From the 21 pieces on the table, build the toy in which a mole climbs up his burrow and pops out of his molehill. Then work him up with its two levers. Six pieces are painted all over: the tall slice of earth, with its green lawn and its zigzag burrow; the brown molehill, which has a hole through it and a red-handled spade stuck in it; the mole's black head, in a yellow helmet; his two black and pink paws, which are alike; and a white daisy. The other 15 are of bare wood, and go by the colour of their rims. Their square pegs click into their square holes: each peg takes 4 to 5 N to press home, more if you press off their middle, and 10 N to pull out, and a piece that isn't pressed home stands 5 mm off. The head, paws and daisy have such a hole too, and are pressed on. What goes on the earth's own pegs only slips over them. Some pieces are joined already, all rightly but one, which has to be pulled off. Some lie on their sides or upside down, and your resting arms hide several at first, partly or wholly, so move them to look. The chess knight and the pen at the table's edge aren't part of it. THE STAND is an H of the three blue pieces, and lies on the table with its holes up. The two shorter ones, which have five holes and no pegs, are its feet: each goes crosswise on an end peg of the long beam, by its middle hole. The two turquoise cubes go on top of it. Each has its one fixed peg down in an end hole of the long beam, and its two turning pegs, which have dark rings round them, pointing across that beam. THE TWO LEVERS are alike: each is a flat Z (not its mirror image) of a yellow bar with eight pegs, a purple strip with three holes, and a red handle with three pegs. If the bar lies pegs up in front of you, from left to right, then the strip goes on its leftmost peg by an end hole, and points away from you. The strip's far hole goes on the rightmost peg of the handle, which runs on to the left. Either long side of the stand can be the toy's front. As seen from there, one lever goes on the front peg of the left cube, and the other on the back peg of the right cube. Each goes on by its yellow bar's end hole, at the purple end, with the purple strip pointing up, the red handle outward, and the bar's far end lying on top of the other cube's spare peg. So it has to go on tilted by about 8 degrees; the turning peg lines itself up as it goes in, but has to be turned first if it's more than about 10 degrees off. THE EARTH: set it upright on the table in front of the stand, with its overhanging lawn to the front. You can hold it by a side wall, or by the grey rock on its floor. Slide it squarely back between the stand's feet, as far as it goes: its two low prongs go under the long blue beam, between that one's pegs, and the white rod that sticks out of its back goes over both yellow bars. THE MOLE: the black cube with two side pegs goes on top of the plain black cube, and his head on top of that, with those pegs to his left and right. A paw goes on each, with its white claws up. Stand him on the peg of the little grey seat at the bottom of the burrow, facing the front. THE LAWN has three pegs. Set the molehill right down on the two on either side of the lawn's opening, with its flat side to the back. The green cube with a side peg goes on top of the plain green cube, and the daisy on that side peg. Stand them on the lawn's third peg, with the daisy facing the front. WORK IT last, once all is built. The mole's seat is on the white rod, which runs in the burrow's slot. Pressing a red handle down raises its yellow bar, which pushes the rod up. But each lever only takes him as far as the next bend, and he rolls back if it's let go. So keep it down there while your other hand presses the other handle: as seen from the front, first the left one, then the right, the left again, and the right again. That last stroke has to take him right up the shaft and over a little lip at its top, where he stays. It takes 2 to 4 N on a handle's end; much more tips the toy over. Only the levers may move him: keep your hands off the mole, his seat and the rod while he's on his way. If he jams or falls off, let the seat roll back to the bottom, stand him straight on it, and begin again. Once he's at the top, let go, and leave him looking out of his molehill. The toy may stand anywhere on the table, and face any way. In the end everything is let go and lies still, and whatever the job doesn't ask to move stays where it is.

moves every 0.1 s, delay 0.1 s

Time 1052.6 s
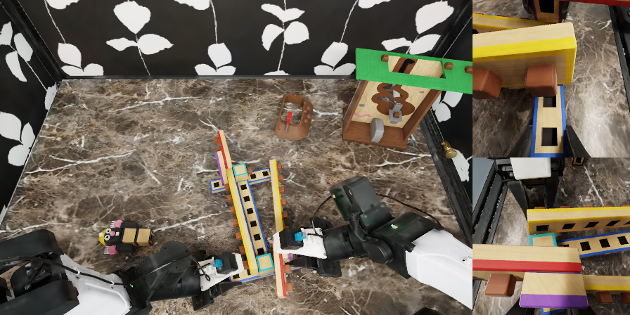C558 R522661285429570498498500600031 L499676279583553519522499403031

R488487497502497508490 L494506506500496504490
R488487497502496509490 L495506506500496503490
R488487497502496509490 L495506506500496503490
R488487497502496509490 L495506506500496503490
R488487497502496509490 L495506506500496503490
R488487497502496509490 L495506506500496503490
R488487497502496508490 L495506505500496503490
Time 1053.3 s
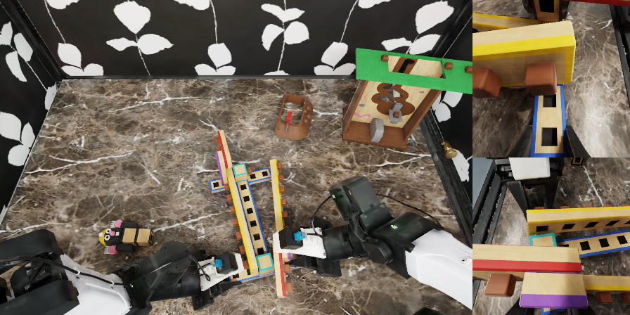C558 R522661286429570499498499600031 L498676279582553519523500403031

R490488496501497508490 L495505504499497503490
R491490496500497507490 L496505503499497503490
R491490496500497507490 L496504503499497502490
R491491496500497507490 L496504503499497502490
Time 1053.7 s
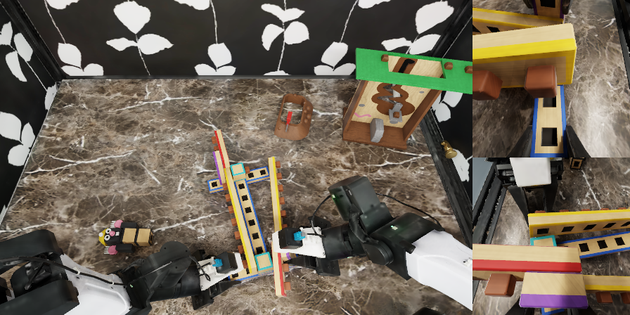C558 R521660286428569500497498600031 L498677280582554520524500403031

R491491495500497507490 L497504503499498502490
R492491495500497507490 L497504503499498502490
R492491495500497506490 L497504503499498502490
R492491495500497506490 L497504503499498502490
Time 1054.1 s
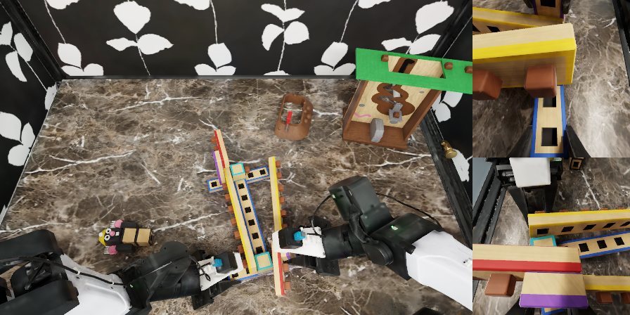C558 R521660286428569500498498600031 L498677280582554520524500403031

R492491495500497506490 L497504503499498502490
R492491495500497506490 L497504502499498502490
R492492495499497506490 L498503501
R493493495499497505490
R494493496499497505490
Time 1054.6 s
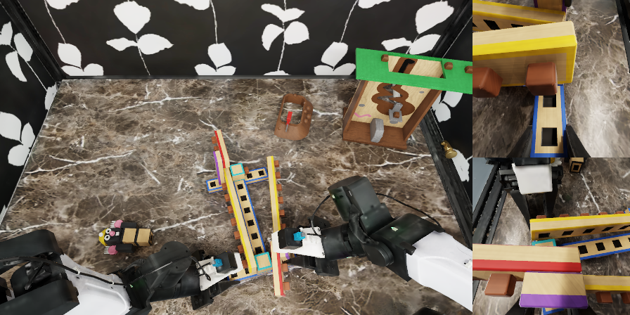C558 R520659286427568500497497600031 L497678280581555521525500403031

R495494496499498504490
R495494496499498504490
R496495496499498504490
R496495497499498504490
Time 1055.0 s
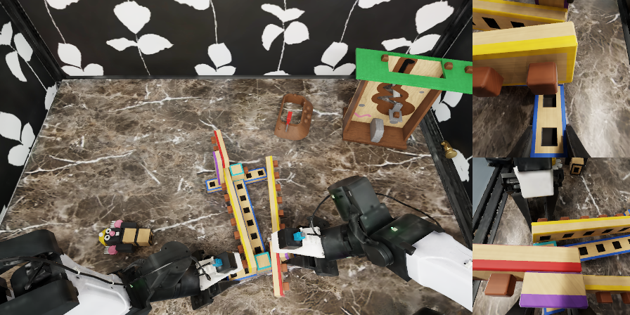C558 R520659286426568499497497600031 L497678280581555521525500403031

R496495497499498504490
R496495497499498504490
R496495497499498504490
R496495496499498504490
R496495496499498504490
R497495496499498503490
R497495497499498503490
R497495497499498503490
R498502496500498503490 L508487503503501494490
R499509496501499503490 L516474505506503489490
R500509496501499503490 L516474506506503489490
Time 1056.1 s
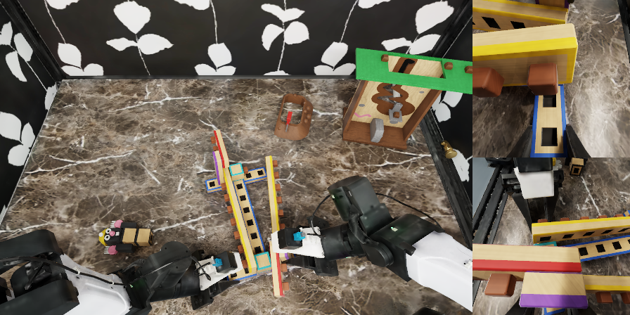C558 R520659286426567500497497600031 L497678280580556521525500403031

R499507497495499501490 L517473505506503489490
R499503500489500498490 L516474505507503489490
R499500503495500499490 L514478501505504491490
R498496505503500501490 L512483498504505492490
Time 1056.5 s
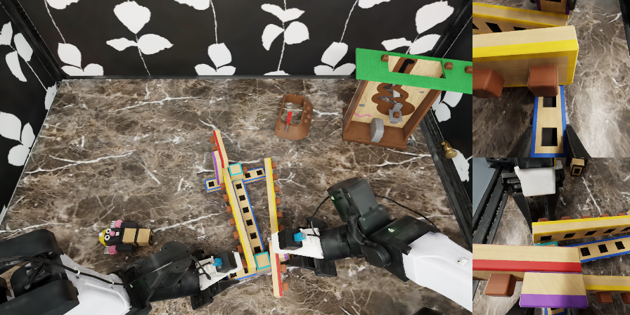C558 R519660286425566498496499600031 L497678280580556521526500403031

R497493507511500504490 L510487495502506494490
R496490510516501505490 L508492491501507496490
R495491512508500503490 L508492491501507496490
R494491515498500500490 L508492491501507496490
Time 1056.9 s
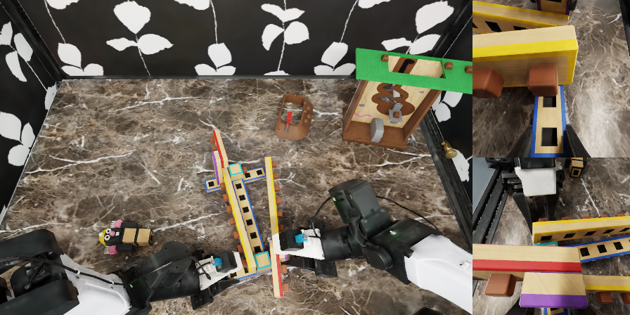C558 R520660286424565500497495600031 L497678280580556522526500403031

R495494512498500500490 L510489493502507495490
R497494508502500501490 L511486495503506493490
R499496504507500503490 L513483495503507492490
R500497502509500503490 L514481497504506491490
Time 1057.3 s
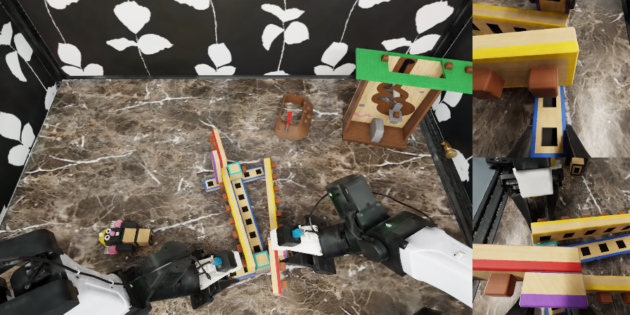C558 R519660286425566498496500600031 L497678281580556522527500404031

R499498502508500502490 L514481497504506491490
R499498502503500501490 L512484497503506493490
R498499502499500500490 L510487497503505494490
R498499502 L510487497503505494490
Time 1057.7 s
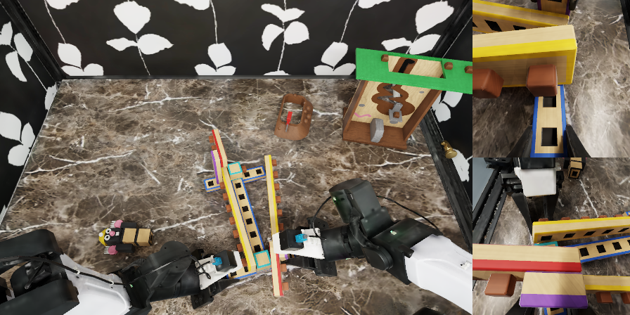C558 R520660286424565501497495600031 L497678281580555522527500404031

R498499502 L510487497503505494490
R498499502 L510487497503505494490
R498499502 L510487497503505494490
R498499502 L510487497503505494490
R498499502 L509488497502505494490
R498499502 L509488497502505494490
R498499502 L509488497502505494490
R498499502 L510488497503505494490
R498499502 L510488497502505494490
R498499502 L510487497503505494490
R498498502 L510487497503505494490
R498498502 L510487498503504494490
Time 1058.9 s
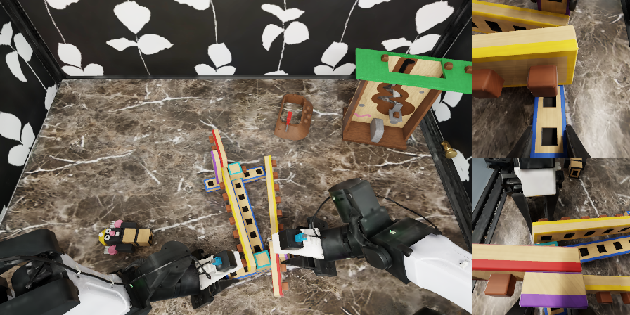C558 R519660286424565500497496600031 L497678281580556522527500404031

R498498502 L510487498503504494490
R498499505499496502490 L510486498503504494490
R498499507499493504490 L510486498503504494490
R498499505503490507490 L510486499503504494490
R498498501510489510490 L510487499503504494490
R499498498515489511490 L509488499503504494490
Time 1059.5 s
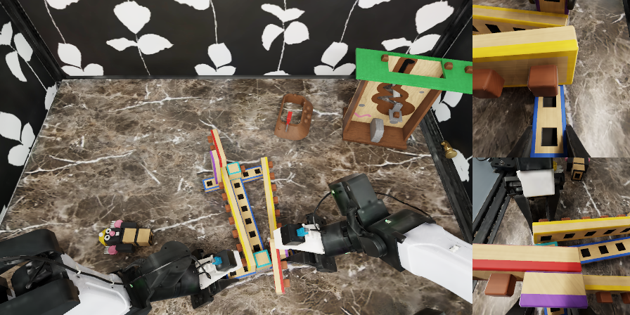C558 R519661287422562495492499600031 L497678281580556523527500404031

R499497496517489513490 L509488499503504495490
R498497496512487513490 L508490500502503495490
R496496496506484513490 L506492501502502496490
R496496496501485512490 L505493501502502497490
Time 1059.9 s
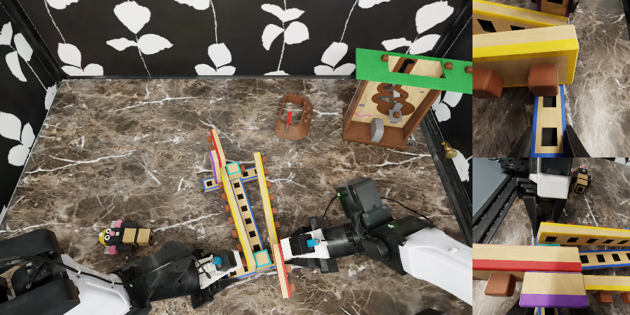C558 R520661286416555494484486598031 L497678281580556523527500404031

R496494496498486510490 L505493502502501497490
R492491491498489509490 L510487502503502495490
R488488488497492508490 L514482503505503493490
R488485486496491511490 L519475505506503490490
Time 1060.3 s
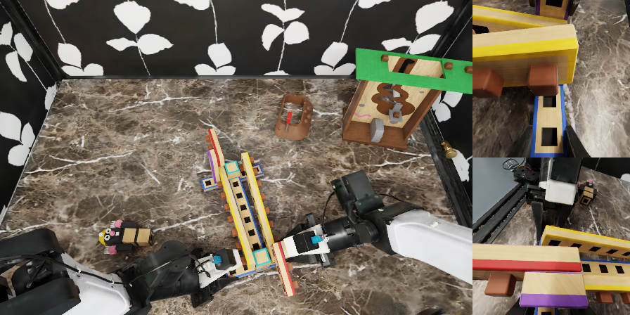C558 R518661287414548485475485596031 L497678282580555524528500404031

R489483486495488514490 L523468507508504488490
R487482484496492511490 L523468507508504487490
R486480482497497507490 L523468507507504487490
R487480483498496508490 L523468507507504487490
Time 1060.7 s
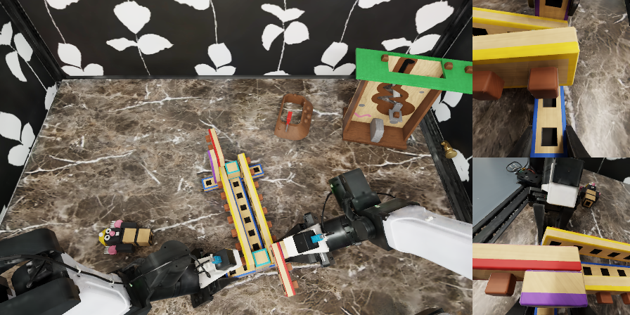C558 R518661287414548483473485595031 L497678282580556524528501404031

R489482485497493510490 L523468507507504487490
R493488490495494509490 L516477505505502491490
R496492493495496507490 L511485503503502494490
R499494495496498504490 L507490501502501496490
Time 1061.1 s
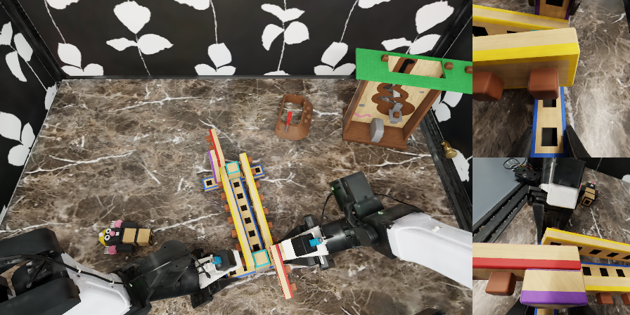C558 R518660286414549485474484595031 L497678281580556523527501404031

R501497497496499503490 L504495500501501498490
R503499498497500501490 L502498499500501499490
R503499499497500501490 L501500498
R504501499497500499490 L499502497499501501490
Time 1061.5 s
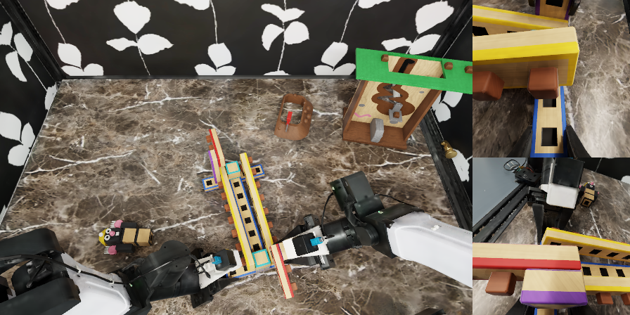C558 R518660286414548485475484595031 L497678281580555523527501404031

R504502500497501498490 L497505496
R505504500497501497490 L495507495498501503490
R505504501497502497490 L495507495498501503490
R504503499497501498490 L496505496498501502490
R503501499497500499490 L498503497499501501490
R503501498497500499490 L498503497
R503501498497500499490 L499503497
R503501498497500498490 L498503497
R503501498497500498490 L498503497
R503501499497500498490 L498503497
R503501499497501499490 L498503497
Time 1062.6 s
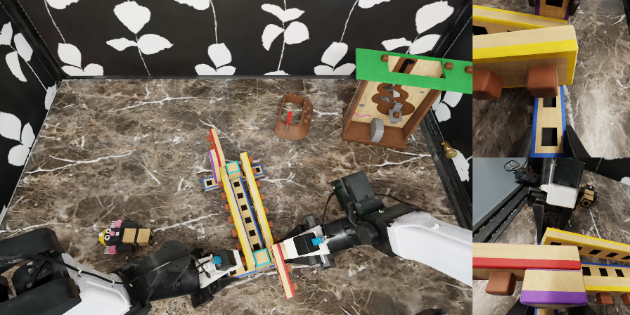C558 R518660287414548485474484595031 L497678282580555523527501404031

R503502498497501499490 L498503497
R503502498497501499490 L498503497
R503502498497501499490 L498503497
R503502498497501499490 L498503497
R503502498497501499490 L498503497
R503502498497501499490 L498503497
R503502498497501499490 L498503497
R503502498497501499490 L498503497
R502502498497500498490 L498503497
R502502498498500498490 L498503497
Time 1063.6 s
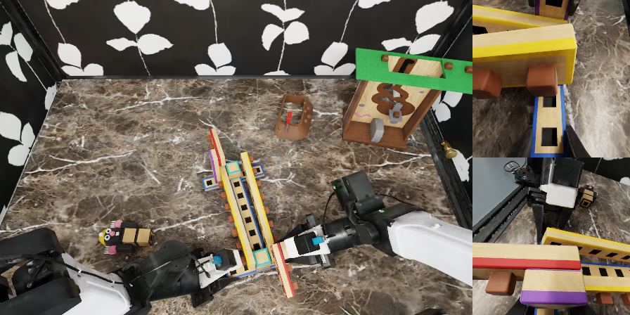C558 R518660287413548485475484595031 L497678282580555523527501404031

R502502498 L498503497
R502502499 L498503498
R501502499 L498503498
R500501500499500498520 L498503498
R499499501499500498520 L498503498
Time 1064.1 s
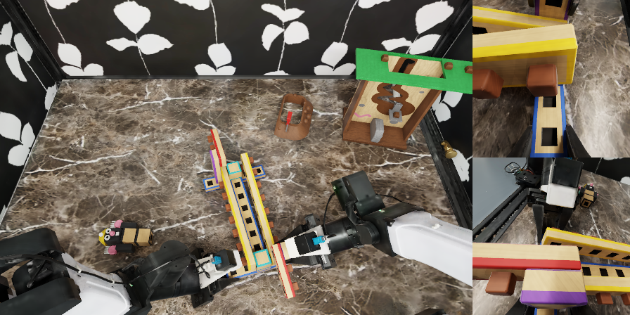C558 R519660286413547485475485596031 L497677281581555523527500404031

R499499501499500498518 L498503498
R501503501498501496500 L497503499
R507503500498501496500 L497504500
R511501500498501496500 L497503500
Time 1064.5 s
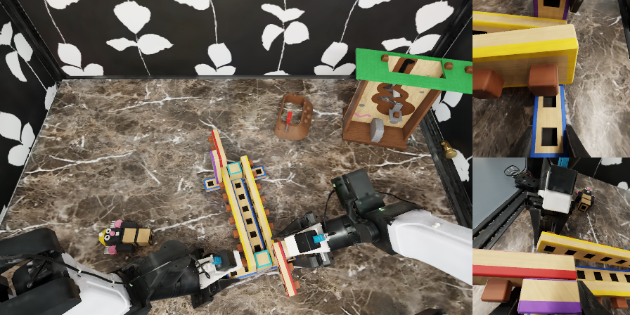C558 R518658287412546485474483595049 L497677281581555522526500403031

R519496501497501496500 L497504500
R526493500497501495500 L497504500
R535494503496504494500 L497504500
R539494506496508494500 L497504499
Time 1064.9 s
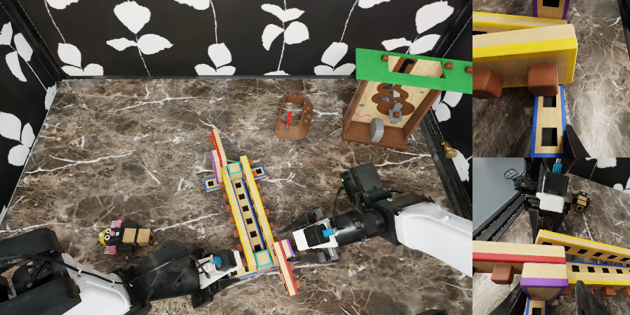C558 R522655289412544486476483596049 L497677281581554522526500403031

R538499509495514494500 L497505499
R533505507492517493500 L496505499
R529508505490520493500 L497504500
R528511506488523493500 L497504500
